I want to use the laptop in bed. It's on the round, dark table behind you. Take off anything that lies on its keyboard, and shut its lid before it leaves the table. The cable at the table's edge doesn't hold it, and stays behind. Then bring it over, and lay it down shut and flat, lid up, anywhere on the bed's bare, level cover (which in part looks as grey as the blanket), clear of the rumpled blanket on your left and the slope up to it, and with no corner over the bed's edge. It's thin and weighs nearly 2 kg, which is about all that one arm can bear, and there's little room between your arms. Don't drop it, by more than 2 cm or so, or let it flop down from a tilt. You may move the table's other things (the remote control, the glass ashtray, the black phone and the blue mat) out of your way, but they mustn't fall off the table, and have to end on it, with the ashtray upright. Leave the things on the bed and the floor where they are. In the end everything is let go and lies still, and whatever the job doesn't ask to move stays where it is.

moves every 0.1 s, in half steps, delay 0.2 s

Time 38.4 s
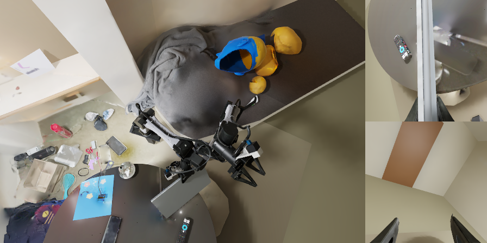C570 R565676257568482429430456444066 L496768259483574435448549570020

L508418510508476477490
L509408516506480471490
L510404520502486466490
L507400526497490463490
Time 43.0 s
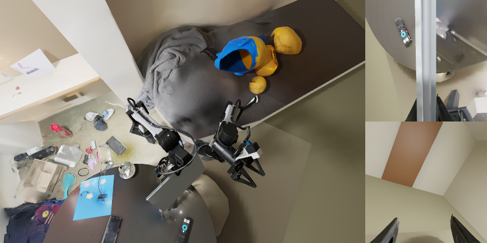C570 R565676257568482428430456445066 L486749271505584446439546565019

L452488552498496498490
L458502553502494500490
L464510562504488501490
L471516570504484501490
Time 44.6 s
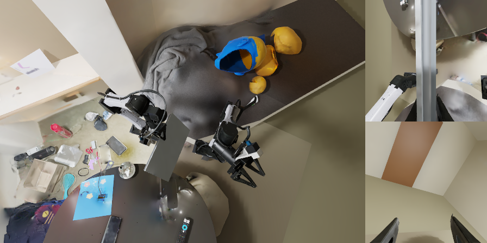C570 R565676257568482428430456445066 L471747315538579452422555530019

L544504581521458496490
L546498592524454492490
L545494598526452493490
L544486602528450493490
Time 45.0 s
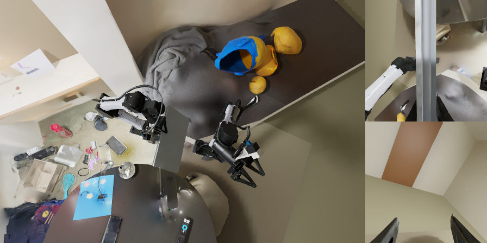C570 R565676257568482428430456445066 L474747325549579462420558516019

L539482605528450493490
L537476607529448495490
L534472610529448495490
L535468616529446497490
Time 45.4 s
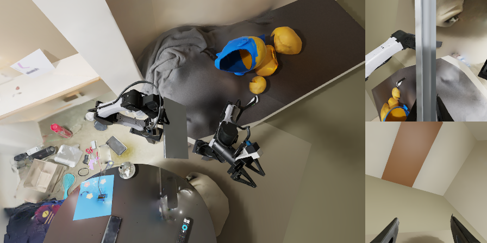C570 R565676257568482428430456445066 L476747337558579481419559499019

L536474623528446503490
L539480629527446509490
L535486604524460511490
L535492604522462514490
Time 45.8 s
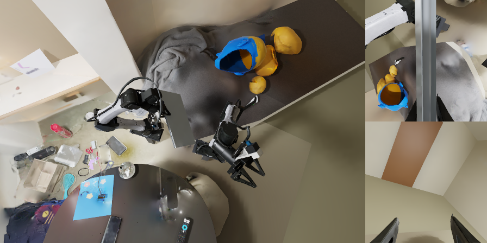C570 R565676257568482428430456445066 L478744350561579499422560481019

L536494611517462515490
L537492607515464515490
L540498615515464517490
L539504619513466519490
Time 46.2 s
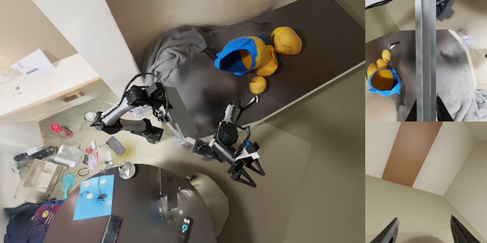C570 R565676257568482428430456445066 L481746360556583509423555469019

L537506619512466521490
L538514621510470522490
L539518619508472522490
L541522620506474521490
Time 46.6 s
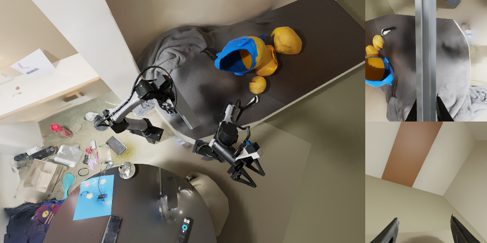C570 R565676257568482428430456445066 L487749371549586513424549457019

L529514597509480518490
L530516591507484516490
L532518589505486515490
L542526599501486514490
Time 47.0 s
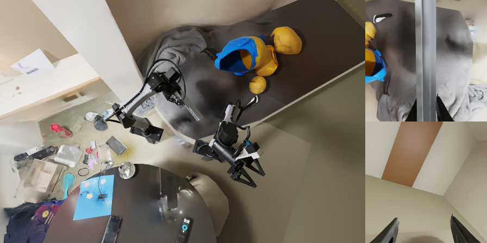C570 R565676257568482428430456445066 L493753382543589513426543449019

L535522586504490513490
L538524582504494513490
L541524577504496511490
L552528581500498510490
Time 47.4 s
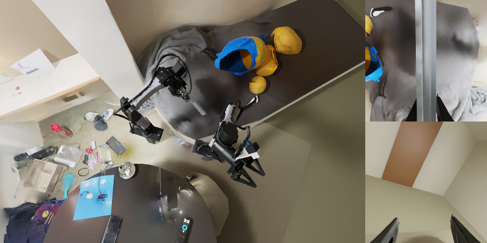C570 R565676257568482428430456445066 L499758391540591511427539445019

L540524569502498509490
L543526565503502507490
L547526562503504505490
L559528566502506502490
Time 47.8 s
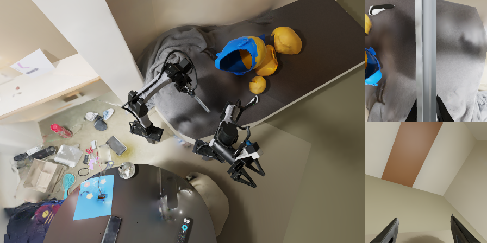C570 R565676257568482428430456445066 L508762398540591507426537444019

L569534566500510500490
L572536560500512498490
L566532551500512498490
L567530545501514496490
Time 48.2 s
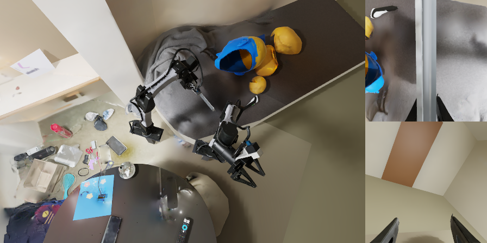C570 R565676257568482428430456445066 L518768405542591502424537446019

L572526540501516494490
L563520532501514492490
L568520527502516490490
L573520522500518488490
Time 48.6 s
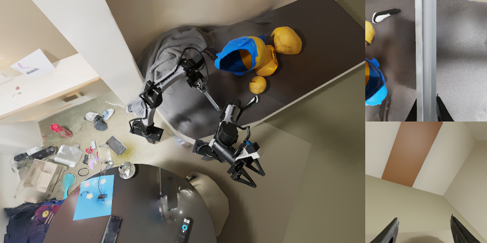C570 R565676257568482428430456445066 L528775412545589498422538450019

L563512514500516490490
L570516507500520488490
L575514502501522486490
L581518501499524482490
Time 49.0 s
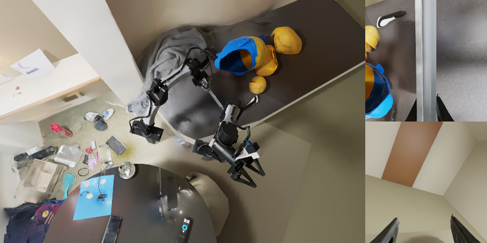C570 R565676257568482428430456445066 L537781415548588495421540454019

L584520499500524480490
L568524494500522480490
L551526489502520480490
L527532485502516478490
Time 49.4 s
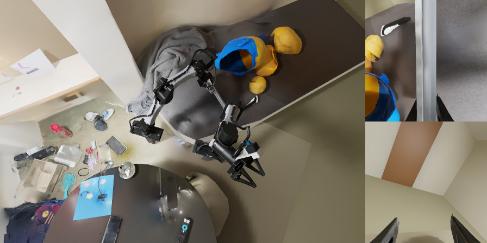C570 R565676257568482428430456445066 L548788417553584491420546461019

L504546478500512480490
L478552467499510486490
L463538460498508487490
L462544454507508487490
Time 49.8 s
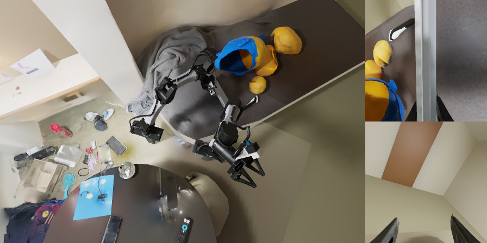C570 R565676257568482428430456445066 L552797419565576492427559465019

L460558454507508483490
L458562453508508481490
L459562456505508485490
L463558457504508489490
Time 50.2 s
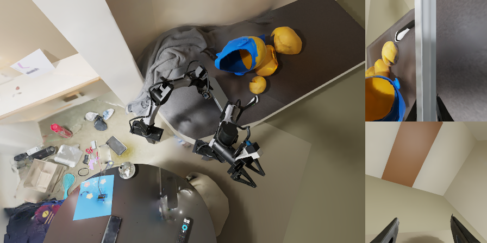C570 R565676257568482428430456445066 L547801416576565497437572470019

L471548460501506496490
L474546463500506498490
L474544463500506498490
L474544463500508498490
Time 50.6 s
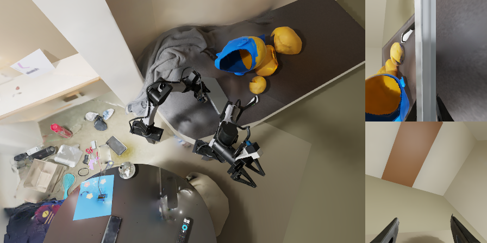C570 R565676257568482428430456445066 L544805415583556500446580474019

L474540465500508498490
L476540465500508498490
L474540465500508498490
L476538467501508496490
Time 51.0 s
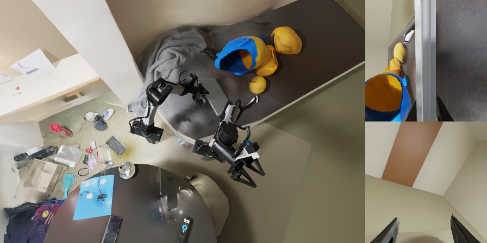C570 R565676257568482428430456445066 L542808414586551502451584476019

L479534470498508500490
L485530473497508504490
L488528475497508506490
L488528475497508506490
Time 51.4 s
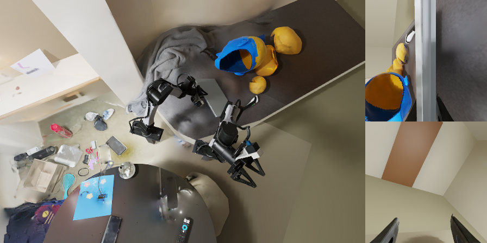C570 R565676257568482428430456445066 L540809412588548503454586478019

L488528475497508506490
L488528475497508504490
L488526477497508506490
L490524478497508506490
L493522480497506506490
L493522482497506506490
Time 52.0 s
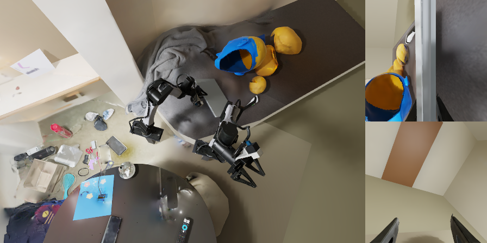C570 R565676257568482428430456445066 L540809412588547502454586478019

L495520483497504506490
L495520485499504506490
L496518487499504504490
L496518487
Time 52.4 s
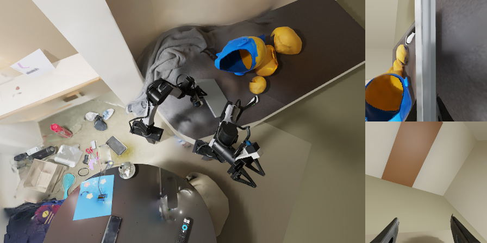C570 R565676257568482428430456445066 L539809411588547501454586478019

L496516489
L498516489
L499512494
L501512494
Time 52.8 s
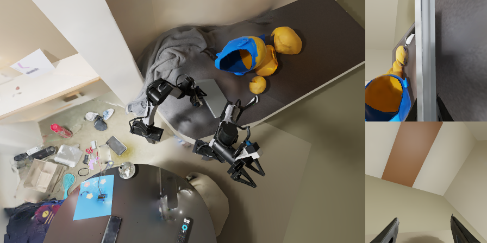C570 R565676257568482428430456445066 L539810411588547500454586479020

L501512494
L501510496
L501510496
L501510496
L501510496
L501510496
L501510496
L501510496
L501510496
L501510496
L501510496
L504528499497500504536
L508544501498500502536
L506562509493494503526
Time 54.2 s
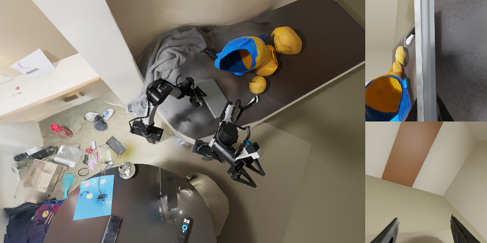C570 R565676257568482428430456445066 L539810409588547498454587481029

L505568527491484502500
L502564533491480502500
L499560536494478501500
L497554540494478501500
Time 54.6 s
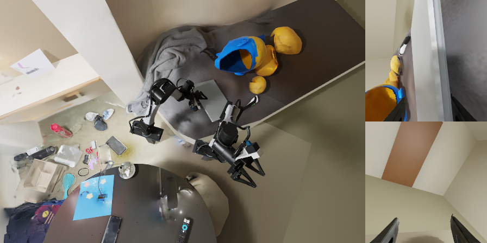C570 R565676257568482428430456445066 L538820404588547491452586484056

L493550539493476503500
L483540536493476503500
L473534534491476504500
L456530526489474506500
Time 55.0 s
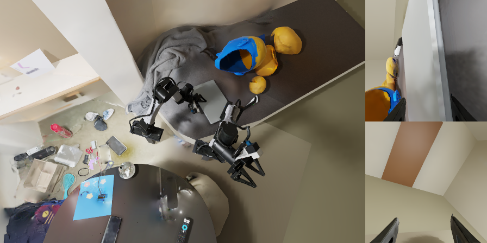C570 R565676257568482428430456445066 L537826403588546491453587486056

L440528525489472506500
L421526520488470510500
L407524519485468514500
L405512531487464516500
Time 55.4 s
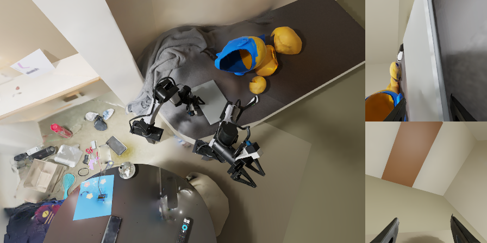C570 R565676257568482428430456445066 L532826396590542486456589490056

L403516541486458522500
L416498547485456526500
L430482550485456526500
L448462560487456526500
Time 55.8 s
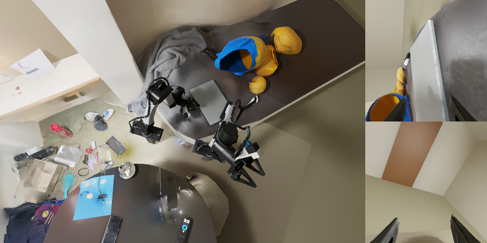C570 R565676257568482428430456445066 L522818390590540482458590490056

L459456566487456526500
L466490571489454526500
L476518583494454523500
L476546585489454526500
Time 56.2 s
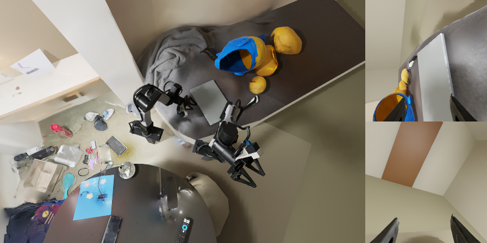C570 R565676257568482428430456445066 L519803387590540481458590491056

L474556583487452528500
L476552583487452528500
L476552583487452526500
L480552576487456526500
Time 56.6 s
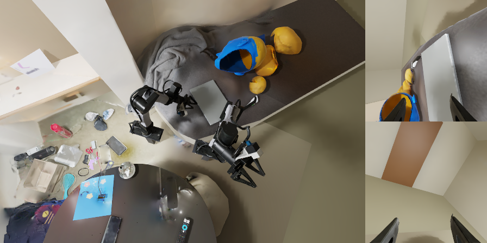C570 R565676257568482428430456445066 L518802389590540482458590491056

L483548558487462524500
L487536546492468521500
L491526535497474516500
L493520529500480512500
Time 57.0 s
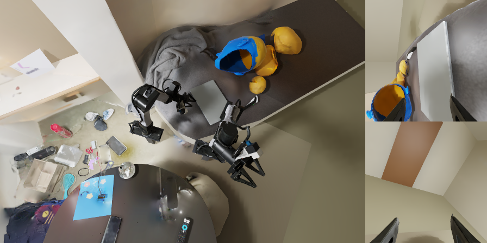C570 R565676257568482428430456445066 L517806394589545489454587482056

L494516523502486511500
L495510517503490507500
L498506510503494505500
L499504504
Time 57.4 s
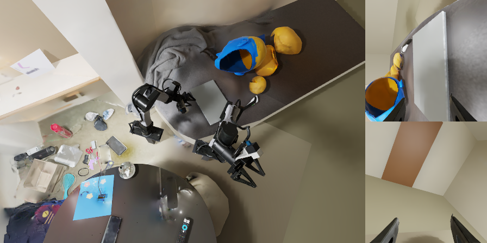C570 R565676257568482428430456445066 L516808397587549495452584477056

hold
hold
hold
L501498496
